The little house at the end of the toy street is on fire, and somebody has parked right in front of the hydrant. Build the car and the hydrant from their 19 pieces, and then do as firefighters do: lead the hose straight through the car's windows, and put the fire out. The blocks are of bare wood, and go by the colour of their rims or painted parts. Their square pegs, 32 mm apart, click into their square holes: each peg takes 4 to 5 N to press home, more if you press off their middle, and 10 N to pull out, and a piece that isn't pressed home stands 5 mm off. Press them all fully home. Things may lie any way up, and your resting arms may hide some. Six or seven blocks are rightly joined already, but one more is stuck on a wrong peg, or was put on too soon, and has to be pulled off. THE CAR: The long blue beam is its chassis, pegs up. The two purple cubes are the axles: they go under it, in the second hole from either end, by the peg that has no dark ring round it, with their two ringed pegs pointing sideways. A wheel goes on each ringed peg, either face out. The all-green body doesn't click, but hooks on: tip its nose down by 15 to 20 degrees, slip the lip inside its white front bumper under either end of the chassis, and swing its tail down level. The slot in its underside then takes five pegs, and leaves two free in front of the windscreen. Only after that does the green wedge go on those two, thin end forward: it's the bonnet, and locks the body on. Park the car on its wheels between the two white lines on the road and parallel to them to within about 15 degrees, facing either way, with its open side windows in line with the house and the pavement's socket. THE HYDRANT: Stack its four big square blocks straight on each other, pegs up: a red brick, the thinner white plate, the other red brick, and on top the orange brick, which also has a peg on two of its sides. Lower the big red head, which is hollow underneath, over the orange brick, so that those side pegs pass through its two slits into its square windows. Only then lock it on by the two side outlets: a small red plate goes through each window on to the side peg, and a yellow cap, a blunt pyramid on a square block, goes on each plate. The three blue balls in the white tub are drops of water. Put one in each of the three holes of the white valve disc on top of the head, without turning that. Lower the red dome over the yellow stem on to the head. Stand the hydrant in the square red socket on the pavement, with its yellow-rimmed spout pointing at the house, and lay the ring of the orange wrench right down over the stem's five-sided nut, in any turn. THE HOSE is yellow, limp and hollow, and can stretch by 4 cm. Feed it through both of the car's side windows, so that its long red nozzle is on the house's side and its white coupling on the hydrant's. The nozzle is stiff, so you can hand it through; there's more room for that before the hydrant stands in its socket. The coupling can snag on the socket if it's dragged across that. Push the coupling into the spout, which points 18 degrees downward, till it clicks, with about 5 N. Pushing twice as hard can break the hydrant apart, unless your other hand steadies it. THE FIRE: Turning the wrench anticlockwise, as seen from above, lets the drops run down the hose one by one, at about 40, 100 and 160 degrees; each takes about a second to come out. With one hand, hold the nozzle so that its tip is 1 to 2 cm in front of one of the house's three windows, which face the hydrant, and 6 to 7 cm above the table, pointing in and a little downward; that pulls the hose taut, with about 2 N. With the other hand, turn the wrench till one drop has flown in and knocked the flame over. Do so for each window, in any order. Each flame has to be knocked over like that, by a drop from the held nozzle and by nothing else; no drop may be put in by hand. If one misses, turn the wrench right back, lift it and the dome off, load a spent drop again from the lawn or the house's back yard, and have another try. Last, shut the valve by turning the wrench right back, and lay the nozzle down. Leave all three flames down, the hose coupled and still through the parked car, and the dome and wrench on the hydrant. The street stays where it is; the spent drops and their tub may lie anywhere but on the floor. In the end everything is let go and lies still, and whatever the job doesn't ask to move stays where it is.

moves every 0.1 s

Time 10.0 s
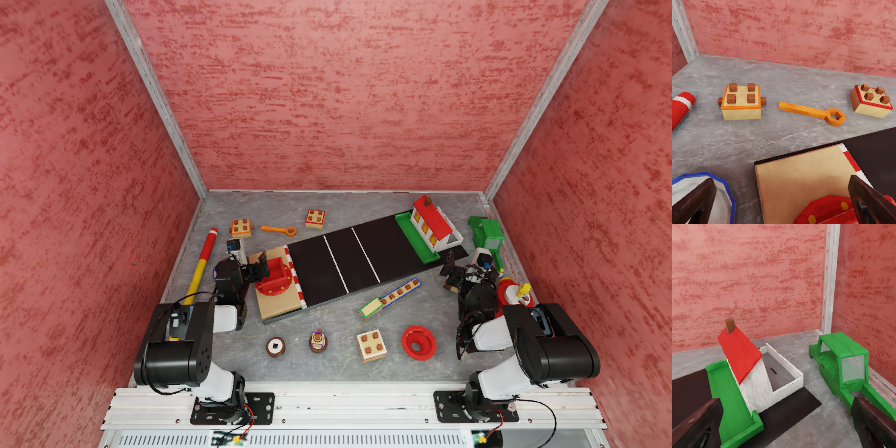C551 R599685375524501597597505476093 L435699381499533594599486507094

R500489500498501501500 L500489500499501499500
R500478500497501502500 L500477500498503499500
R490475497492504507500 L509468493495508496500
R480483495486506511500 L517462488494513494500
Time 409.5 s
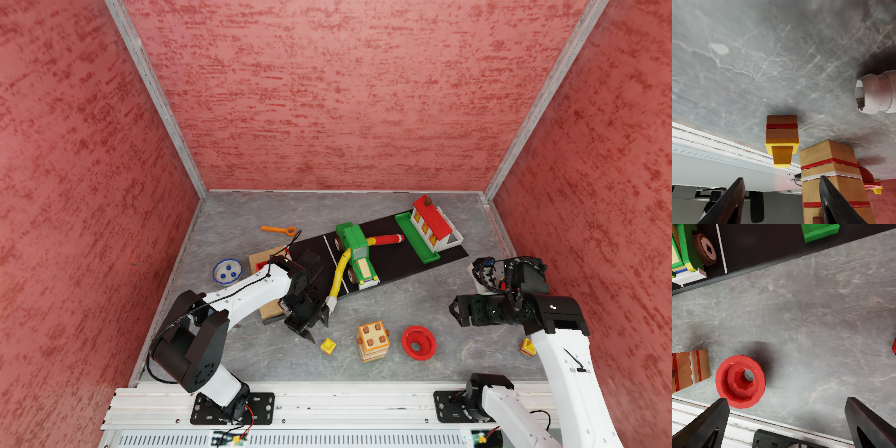C551 R585679331482589542598514514084 L492705322539587470559501581053

R533500505510502502500 L501498498
R535499506511501501500
R533498507512499500500
R532498509512499499500
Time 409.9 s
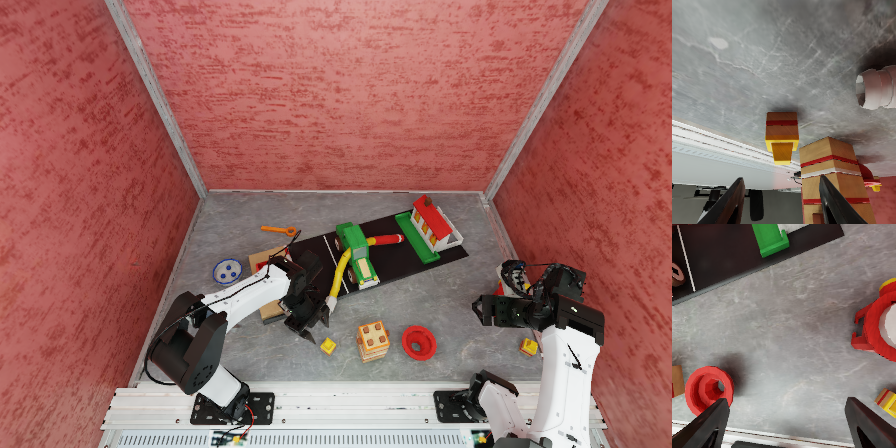C551 R599679331488586550599512504084 L492705322540587470558501581053

R533499511512500498500
R535498513513500497500
R537496514514501496500
R538496515514502495500
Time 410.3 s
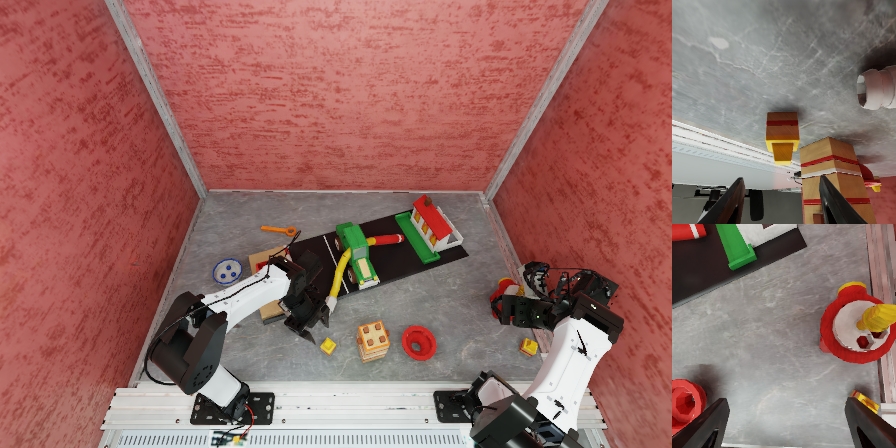C551 R612680332493583555599510497084 L492705322540587470558501581053

R540496515514503494500
R535495515514502494500
R534498514514503493500
R532501514513503493500
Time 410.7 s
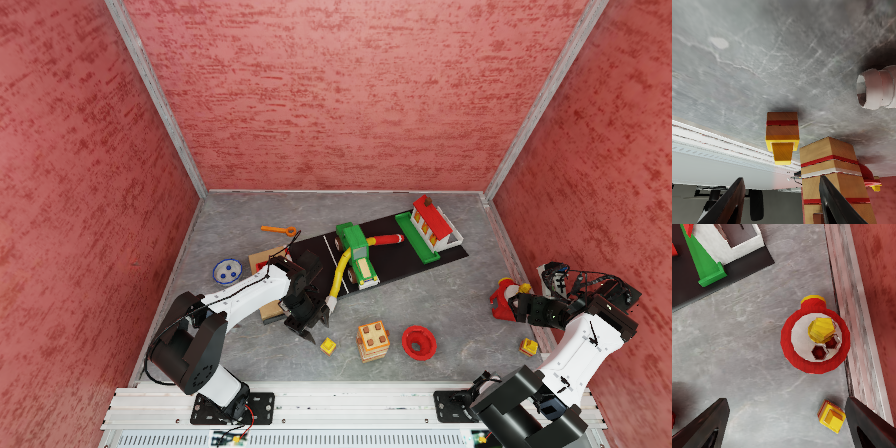C551 R625681335500580560599506491084 L492705322540587470558501581053

R527503512511502494500
R519507511510502494500
R511509510510502494500
R506511509510502495500
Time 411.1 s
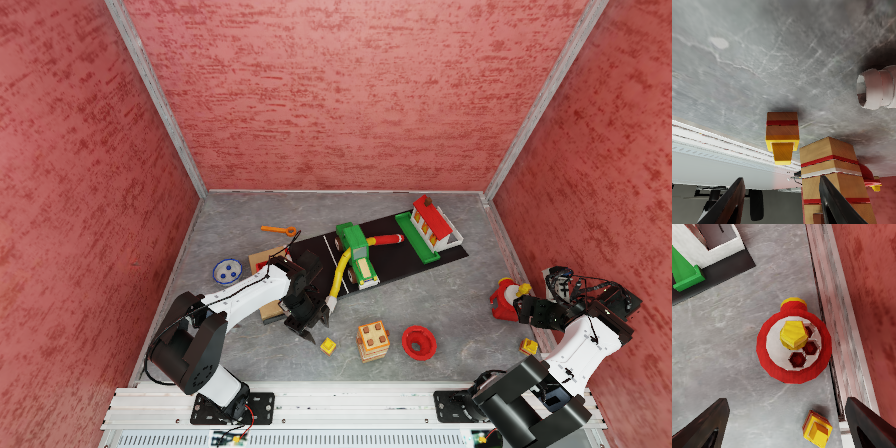C551 R630687336505578562599503488084 L492705322540587470558501581053

R505505508510503494500
R506500510509503494500
R505498511509502495500
R505500511507502496500
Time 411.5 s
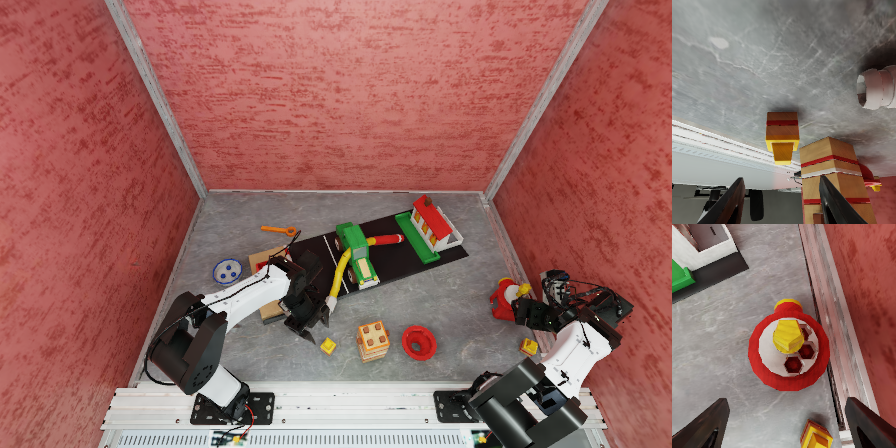C551 R631690337509575565599500486084 L492705322540587470559501581053

R504502510506502497500
R503502509506502497500
R504501508505502498500
R503499506505502498500
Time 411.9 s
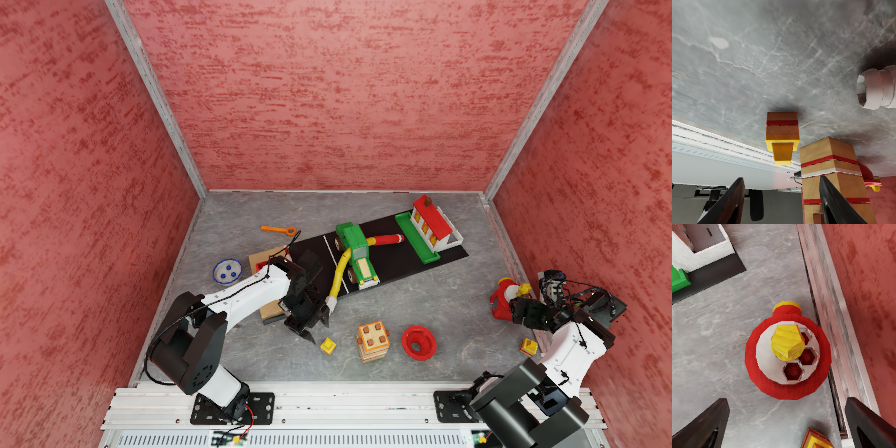C551 R631691339510575566599499485084 L492705322540587470559501581053

R503497505505501498500
R501498504505501498500
R501498504504501499500
R500498503504501499500
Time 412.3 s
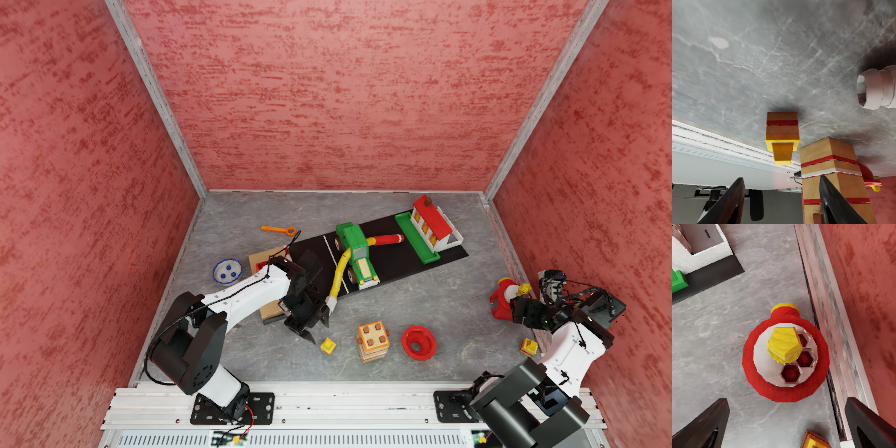C551 R632692339511574566599499485084 L492705322540587470559501581053

R501496503504501499500
R501496504504500499500
R500496504504500499500
R500496504504500499500
R501496504504500499500
R501496504504500499500
R500496504504500499500
R500496504504500499500
R500496503504501499500
R500496504504500499500
R501496504504500499500
R500496504504500499500
R500496504504500498500
R500496504504500498500
R501496503504500499500
R501496503504501499500
R501496503504501499500
R501496503505501499500
R501495503505501499500
R501496503504501499500
R501499508505500498500 L503505499
R502503513505500498500 L505510497
R503509519505500498500 L509517495500501500500
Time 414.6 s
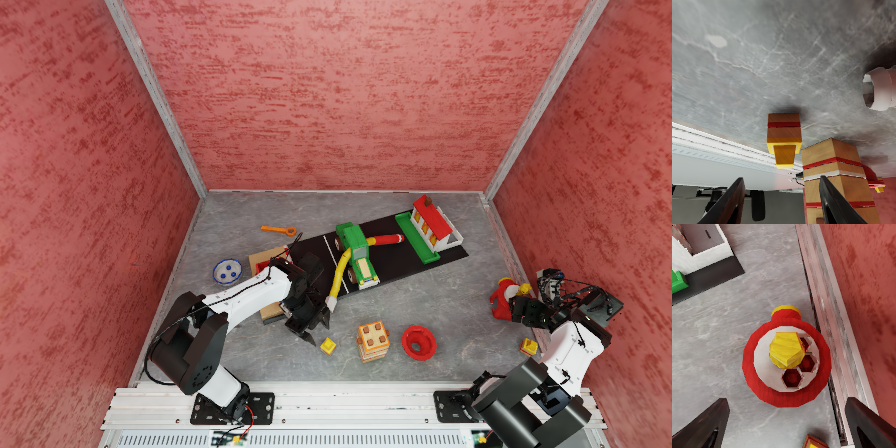C551 R632692340511574567599499486084 L493706321540587470559501581053

R504512521505500499500 L511521495
R505508517505501499500 L509518498
R507504516505502498500 L509518500
R507503515506502497500 L508517501
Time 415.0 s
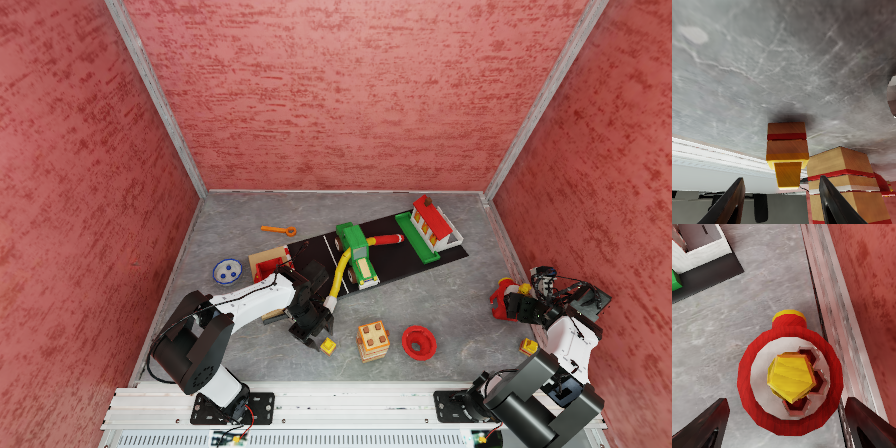C551 R632697344509574566599500487084 L495710319540587470561500580053

R505504514505501498500 L508516500
R504505512505502498500 L506515500
R504502512505502498500 L506513500
R504502511505501498500 L506513500
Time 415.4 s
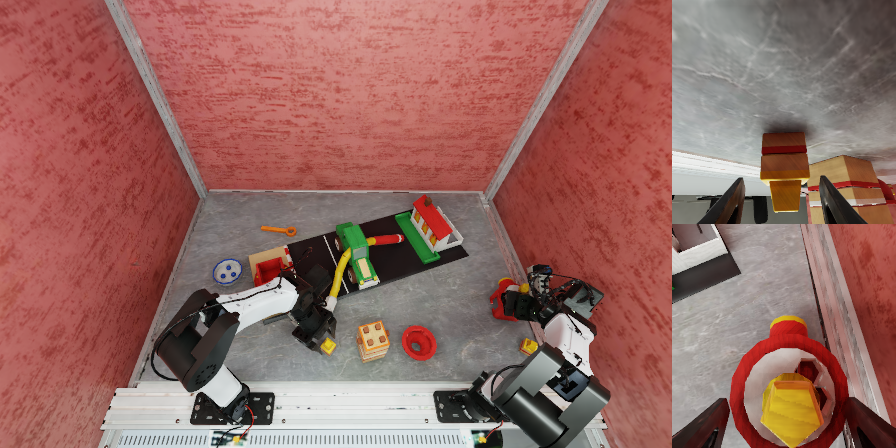C551 R632700348510574566599499487084 L497714318540587471560499580053

R504500510505501499500 L504512500
R503501509505501499500 L504512500
R502501510505501499500 L504512500
R501500508505501499500 L503510500
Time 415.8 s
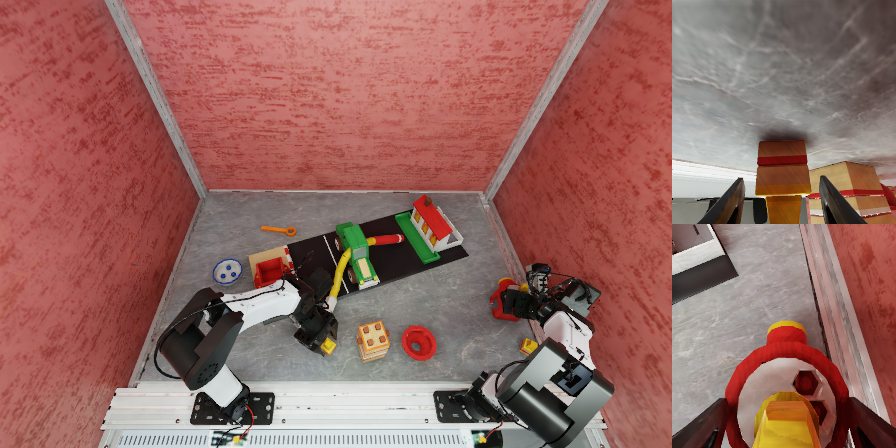C551 R633701349510574567599499487084 L498716317540587471560499580053

R501499506504501499500 L502508500
R501498504504501499500 L501507501
R501498503504501499500 L500506501
R500498503504501499500 L500506500
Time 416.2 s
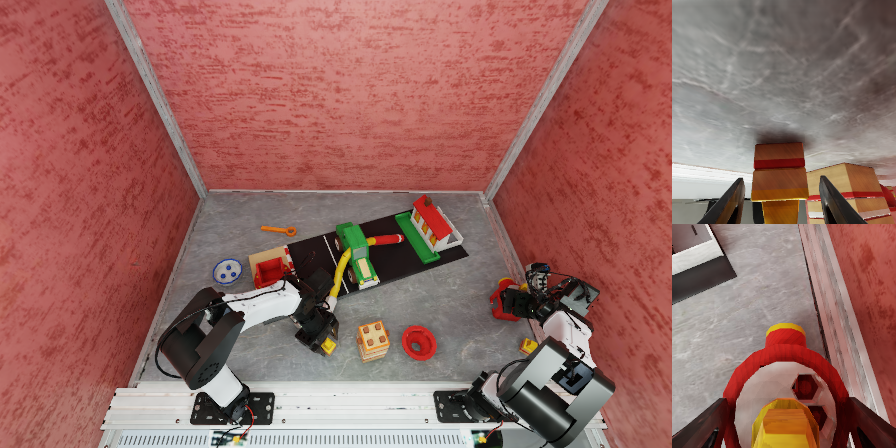C551 R633701350511574567599498486084 L498716318541587471560498580053

R500498503504501500500 L499506500
R500498503504501500500 L499506500498499502500
R500498503504501500500 L499506500
R500498503504501500500 L499506500
R500498503504501500500 L499506500
R500498503504501500500 L499506500
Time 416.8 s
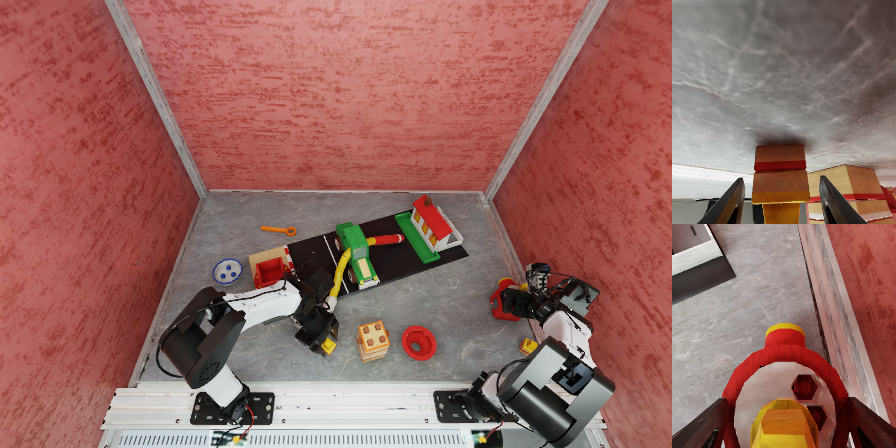C551 R633701350511573567599498486084 L498717318540587471560499580053

R500498503504501499500 L500505500
R499498503504500499500 L500502501
R499498502
R498498501
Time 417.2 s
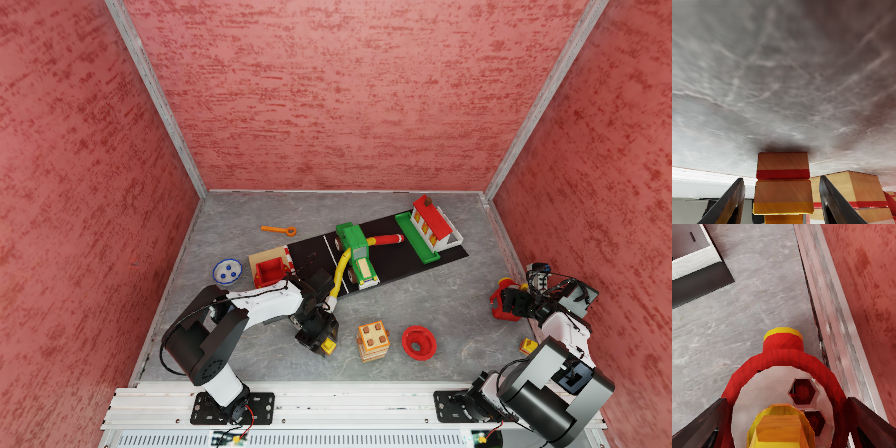C551 R634701351512572568599498485084 L498718317539587470560501580053

R498498500
R498498500
R498498500
R498498500
R498498500
R498498500
R498498500
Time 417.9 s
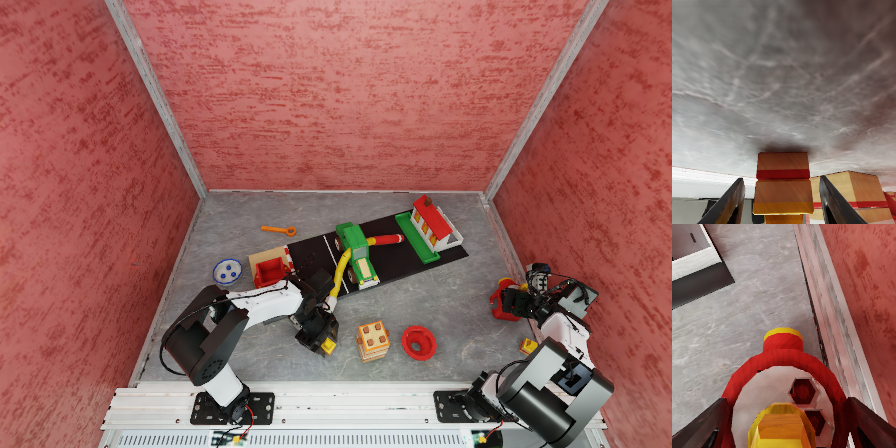C551 R634701351512571569599498485084 L498718317539587470560501580053

R498499500
R498499501
R499499501
hold
hold
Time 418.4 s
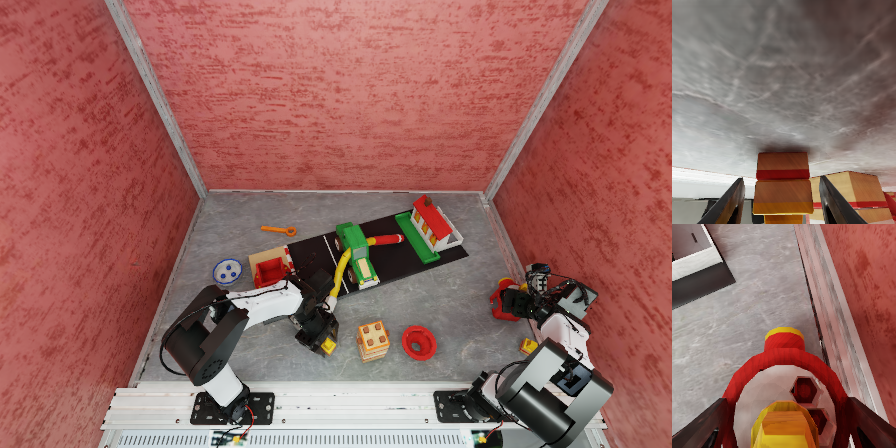C551 R633701351512571569599498485084 L498718317539587470560501580053

R499499501500500501460 L501500500500500500460
R499499501500500501460 L501500500500500500460
R499499501500500501460 L500500501500500500467
R500499501500500500460 L500500501500500500471
